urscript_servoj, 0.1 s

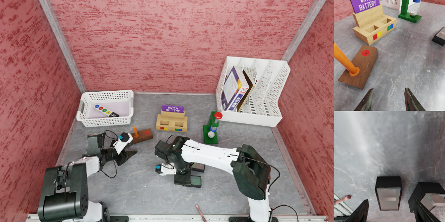R joints 59 115 87 -72 4 -26, 185 -28 57, -1 -20 -98, 100 -9 0, 68. L joints 8 83 27 8 54 42, 307 217 79, 51 -74 -45, -82 -57 0, 44. Camera -128 71 884, 64 -2 -77, 0 -100 2
servoj([1.0303, 2.0038, 1.5145, -1.2594, 0.0714, -0.4566]) # right
rq_move(69) # right
servoj([0.1449, 1.4449, 0.4641, 0.1378, 0.9391, 0.7407]) # left
rq_move(133) # left

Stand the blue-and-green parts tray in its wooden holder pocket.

servoj([1.0447, 2.0783, 1.5293, -1.3027, 0.1190, -0.4333]) # right
rq_move(132) # left
